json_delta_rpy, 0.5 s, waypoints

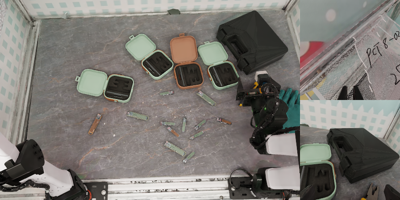R 353 -317 103, 98 -6 -19, -2 -98 18, 91. L 335 513 442, 57 60 -56, 68 -73 -8, 10. Camera -20 47 880, 37 1 -93, -3 -100 -2

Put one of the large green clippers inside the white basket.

{"right": {"position": {"x": 0.1, "y": 0.0, "z": 0.2}}, "left": {"position": {"x": -18.2, "y": -70.8, "z": 29.8}, "rotation": {"roll": 1.5, "pitch": -7.4, "yaw": -15.1}, "grip": 0.10}}
